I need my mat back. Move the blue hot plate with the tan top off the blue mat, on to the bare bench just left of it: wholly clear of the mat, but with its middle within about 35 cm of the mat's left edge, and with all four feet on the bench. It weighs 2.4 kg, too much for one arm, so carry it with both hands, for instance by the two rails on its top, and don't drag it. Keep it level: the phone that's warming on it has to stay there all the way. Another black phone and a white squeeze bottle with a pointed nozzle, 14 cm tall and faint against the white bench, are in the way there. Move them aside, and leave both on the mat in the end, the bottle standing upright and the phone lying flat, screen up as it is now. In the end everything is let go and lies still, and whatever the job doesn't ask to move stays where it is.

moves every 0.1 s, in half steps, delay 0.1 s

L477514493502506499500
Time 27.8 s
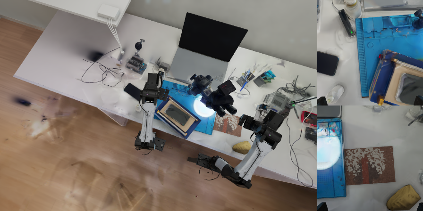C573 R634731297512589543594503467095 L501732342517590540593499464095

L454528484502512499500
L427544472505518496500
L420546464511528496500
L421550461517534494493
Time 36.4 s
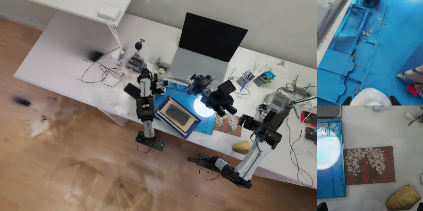C573 R634731297512589543594503467095 L512785365568573505504503400040

L504504494
L503502497
hold
hold
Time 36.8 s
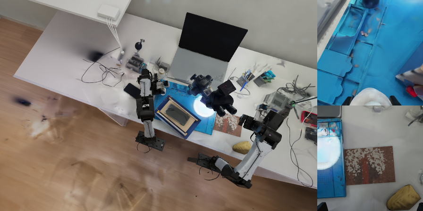C573 R634731297512589543594503467095 L512785364569572504504501400040

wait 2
L500508500
L500514500
L500518500
L501516502
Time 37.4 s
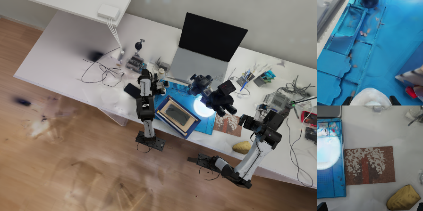C573 R634731297512589543594503467095 L512786364569572503504501400040

L499512503
L499510503
L499512503503502501530
L499510503503502501530
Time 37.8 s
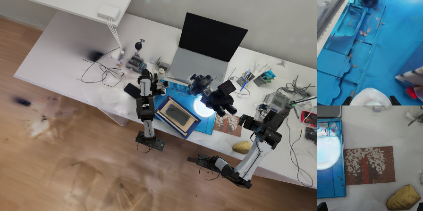C573 R634731297512589543594503467095 L513786364569572503504501400046

L499510503503502501518
hold
hold
hold
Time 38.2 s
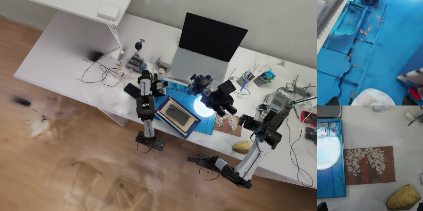C573 R634731297512589543594503467095 L513788364569572504504501400070

L489490498
L478480497
L469470496
L464460499501496502500
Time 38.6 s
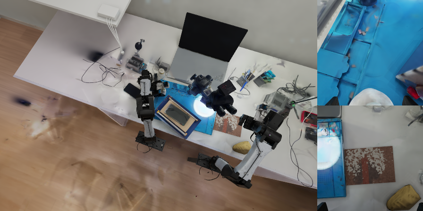C573 R634731297512589543594503467095 L512787363570572503502501400070

L451452500499490503500
L446446497499486504500
L436442498498466511500
L430440500498448518500
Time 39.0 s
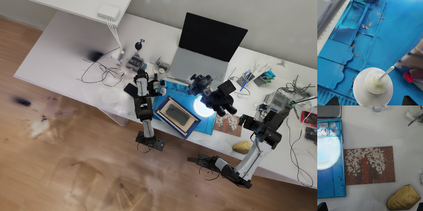C573 R634731297512589543594503467095 L505783364569572506509500400070

L429448501493420523500
L426466506490400527500
L423482515487384523509
L414488527488372521509
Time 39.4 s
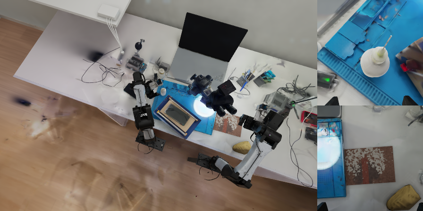C573 R634731297512589543594503467095 L498777360558578523540497408072

L410492533493362517512
L410492533496356514507
L409492531502350512510
L408490529506346511507
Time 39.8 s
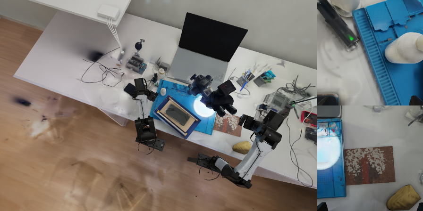C573 R634731297512589543594503467095 L489780358527586542589495454088

L405492524514342510507
L398492517519338513500
L398492509526342514500
L398488505533344516500
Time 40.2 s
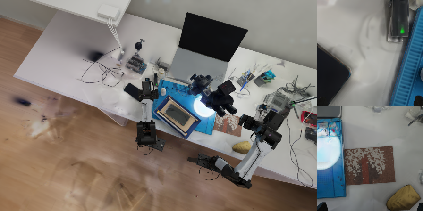C573 R634731297512589543594503467095 L482785358491589546598500519094

L407496500534362520500
L415504493532378521500
L429508495529408522500
L440512497525430519500
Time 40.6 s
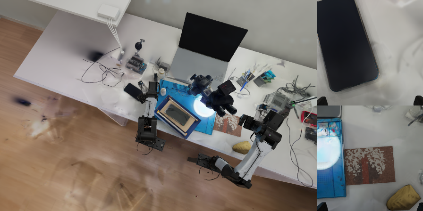C573 R634731297513589543594503467095 L475790356462585537573503568094

L454500501523454518500
L464486506520470514500
L472474510518480515500
L474472511515486514500
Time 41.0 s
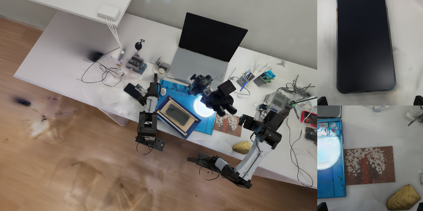C573 R634731297513589543594503467095 L473793355455583534563502578094

L475474508513488514500
L475476508511488513500
L479478505511490513500
L482482504508492510500
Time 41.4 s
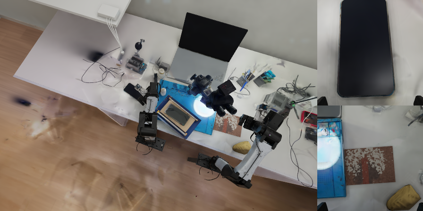C573 R634731297513589543594503467095 L471792356451580535560501580094

L488486502504496507500
L494490500
L498494501
L500494500
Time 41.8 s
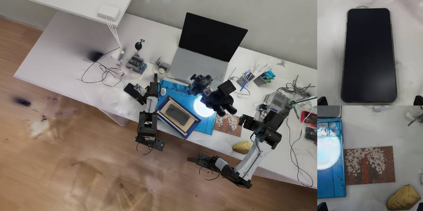C573 R634731297513589543594503467095 L469791356448578536558502581094

L501496502
L501496502
hold
hold
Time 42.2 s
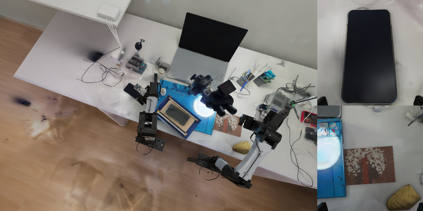C573 R634731297513589543594503467095 L469790356448577536558501581094

hold
L491508516508502504500
L481516530516502509500
L477538527514502510500
L473558515508500510500
L479560507501498508500
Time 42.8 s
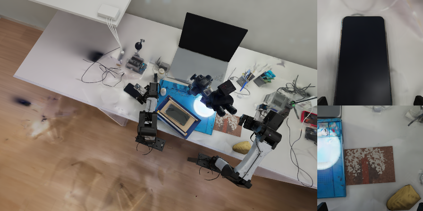C573 R634731297513589543594503467095 L468794359446573541559498581094

L486552503
L490538501499498504500
L492536494497498503500
L491530492494500502500
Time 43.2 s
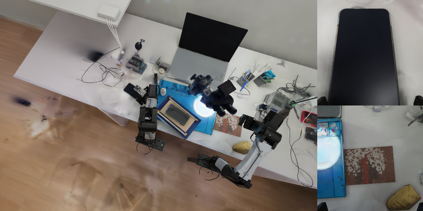C573 R634731297513589543594503467095 L467799360445572542559498581094

L493526492494500502500
L493522492494500502500
L493522492494498502500
L494522489492498503500
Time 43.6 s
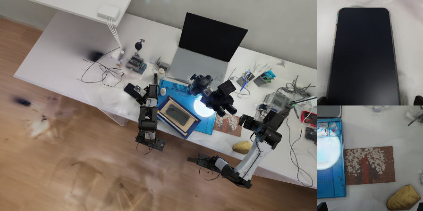C573 R634731297513589543594503467095 L467799360445572542559498581094

L494522489492498503500
L495520491494500500500
L499518492
L501516491
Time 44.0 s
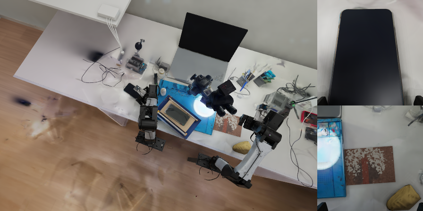C573 R634731297513589543594503467095 L465800360442571541558501581094

L504516492494502496500
L504516492494502496500
L504514492496500495500
L503514491
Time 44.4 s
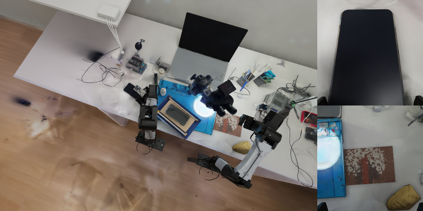C573 R634731297513589543594503467095 L465800360442571541559501581094

L503514491
L503514491496500495500
L503514491494500496500
L505514490494500496500
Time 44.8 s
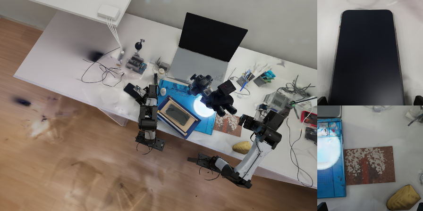C573 R634731297513589543594503467095 L465800360442570541559501581094

L506514492494500496500
L505514490494500496500
L502500489494500496500
L502488489494500496500
L502486489496500495500
L502484489
L503492491
L501492497
L501488508507500502500
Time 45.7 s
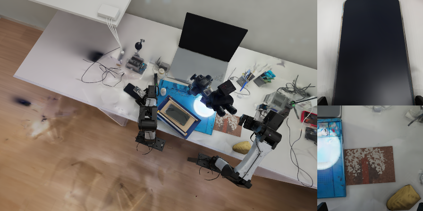C573 R634731297513589543594503467095 L466802357445575537559503581094

L499490511507500502500
L499494511507500502500
L499496511507500502500
L499496509505500503500
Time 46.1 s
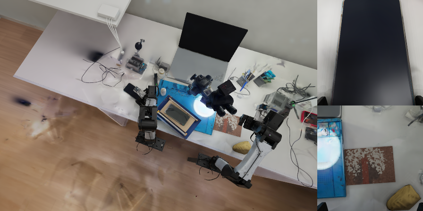C573 R634731297513589543594503467095 L465803357445574539559501581094

L500496506
L502496506
L502496506
L502496506
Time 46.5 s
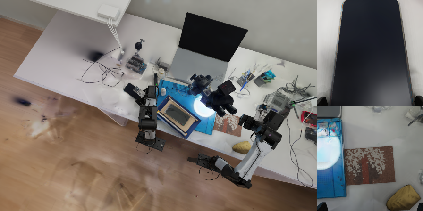C573 R634731297513589543594503467095 L465803358444573539559501581094

L502496506
L502496506
L503496503
L503496503
L501496504
L501496504
L501496504
L501496504
L501496502
L499496503501500502460
L499496503501500502460
L499496503501500502460
L499496503503498501460
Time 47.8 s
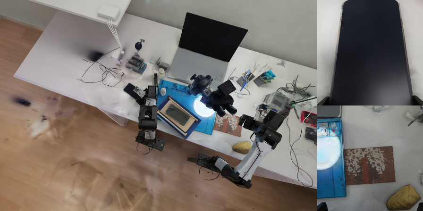C573 R634731297513589543594503467095 L465803358444573539559501581085

L499496503503498501460
L502476499
L506456498501500502490
L525426487501504502490
L543398477503508501490
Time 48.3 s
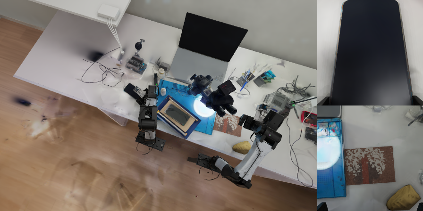C573 R634731297513589543594503467095 L466802357445574538559503581085

L563370468509512501490
L574352462515512501490
L580354450513514502490
L578362438509514503490
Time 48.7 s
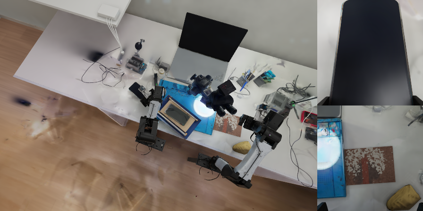C573 R634731297513589543594503467095 L481784351453576545570501572085

L572374427508516506490
L568380420509518508490
L568388414511522509490
L568394414511524507490
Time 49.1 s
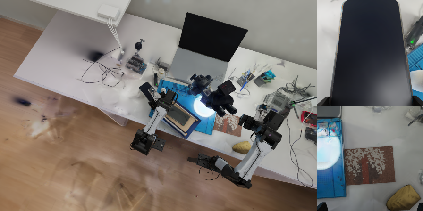C573 R634731297513589543594503467095 L499769339464577552582499557085

L569406411511526507490
L567416412512528504490
L567428412512530504490
L566434414511530502490
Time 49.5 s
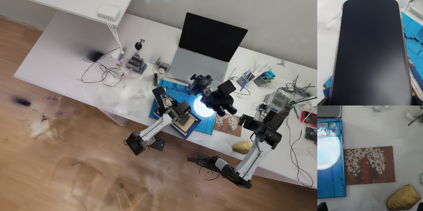C573 R634731297513589543594503467095 L518760324479579558594499535085

L569440418511530501490
L572448421510530499490
L576456419508530499490
L581462420505530496490
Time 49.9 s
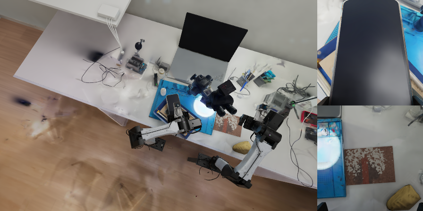C573 R634731297513589543594503467095 L534755308494580560599499511085

L587468420501528497490
L591474419499526496490
L598482421495524497490
L603488423492524496490
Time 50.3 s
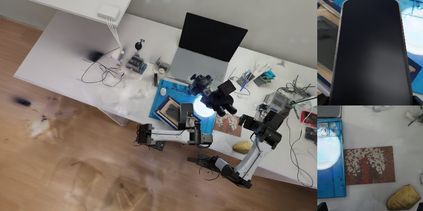C573 R634731297513589543594503467095 L552754292505582557600499493085

L610498438492520496490
L619504447494518496490
L624516469497510497490
L626524485499506496490
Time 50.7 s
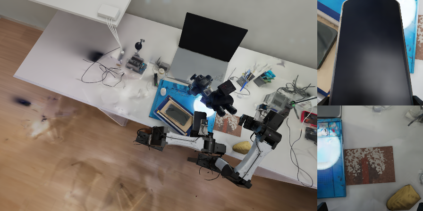C573 R634731297513589543594503467095 L572759282509586551599499484085

L613536510503496495490
L602542527507490496490
L582550557515476495490
L569558574521468493490
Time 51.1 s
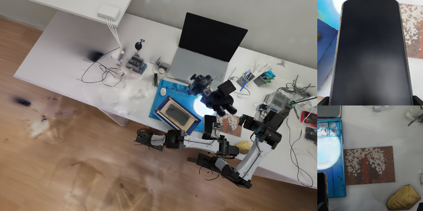C573 R634731297513589543594503467095 L590771282506586550599501487085

L547564590530458494490
L534564600538454494490
L519552601540454495490
L508540599541458497490
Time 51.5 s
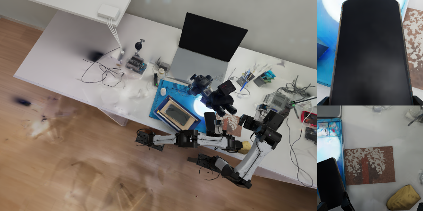C573 R634731297513589543594503467095 L597789292492582556600503508085

L495520586537466498490
L486508577534474501490
L476494561530482502490
L473494551523488505490
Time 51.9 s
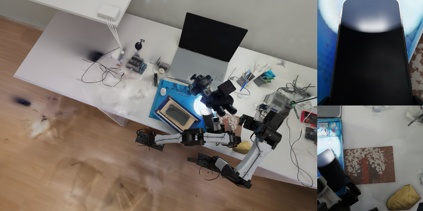C573 R634731297513589543594503467095 L598798301485576563597500524085

L469494544519492506490
L467498541517494507490
L473494532514496504490
L479488526509496501490
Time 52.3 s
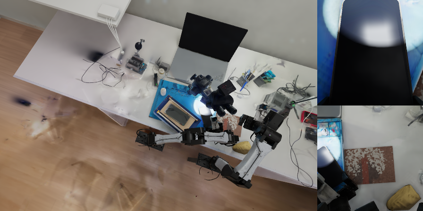C573 R634731297513589543594503467095 L596800303483573566597499525085

L479486526508496504490
L481486525506496506490
L481486525506496506490
L481486525506496506490
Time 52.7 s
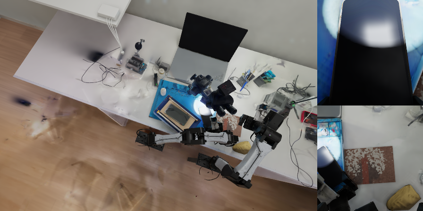C573 R634731297513589543594503467095 L596800303484573567597498525085

L480486523506496506490
L482486521504496507490
L486486513504498505490
L488486508504500505490
L492488501504502505490
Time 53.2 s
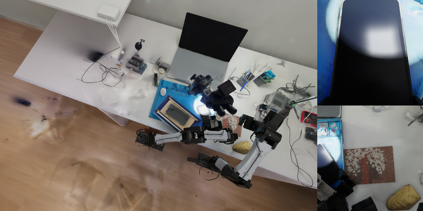C573 R634731297513589543594503467095 L595800307481572567596498529085

L495488497504504505490
L495488497
L499488496
L501490496
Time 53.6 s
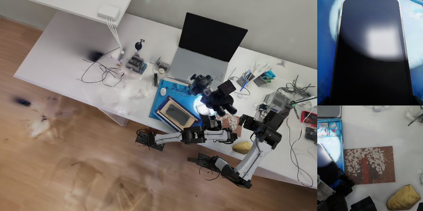C573 R634731297513589543594503467095 L593799307479571568596501528085

L505490496
L511490496500502494490
L512490498500502494490
L512490498500502494490
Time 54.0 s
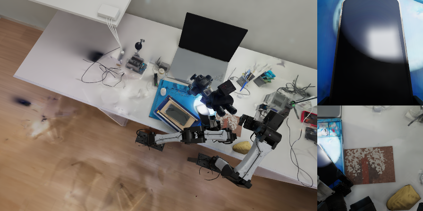C573 R634731297513589543594503467095 L592799307478570568596503528085

L512490498502500493490
L512492498502500493490
L511494501500500494490
L509494501500500494490
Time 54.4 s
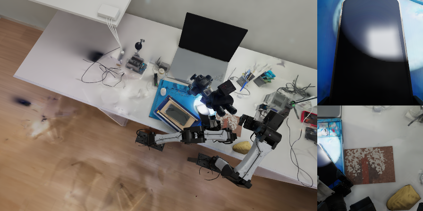C573 R634731297513589543594503467095 L592799307479570568596503528085

L509494501
L506496500
hold
hold
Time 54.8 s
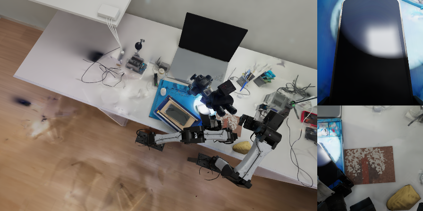C573 R634731297513589543594503467095 L593798307481571568596500528085

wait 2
L496510499
L493516498
L491520499
L489522499
L491516499501500502514
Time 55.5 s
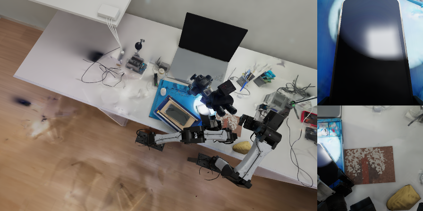C573 R634731297513589543594503467095 L593799307481571568596499528085

L493512498501500502510
L493512498501500502510
L492518494
L490524491493498504500
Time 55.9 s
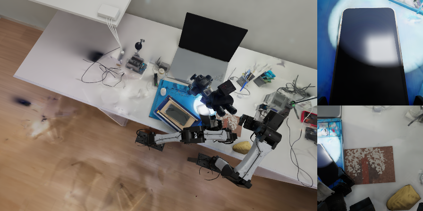C573 R634731297513589543594503467095 L594797308482568571596497527094

L490528489493498504500
L492516484491498505500
L496502476491498503500
L498484469491500503500
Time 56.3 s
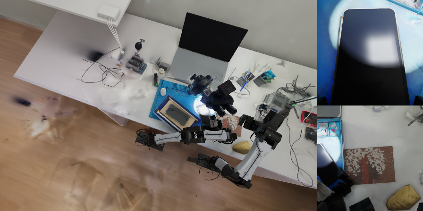C573 R634731297513589543594503467095 L593798308482568571596498527094

L499468465491502503500
L487442456486508503500
L476418449480512503500
L454386439475518500493
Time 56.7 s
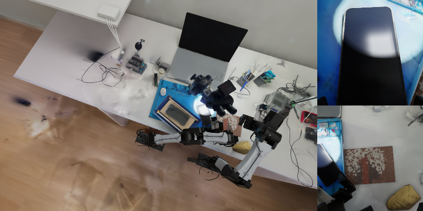C573 R634731297513589543594503467095 L594793303484570570597498524094

L437374431470522499493
L415390436473516501486
L406410445475508500490
L393442471473498503485
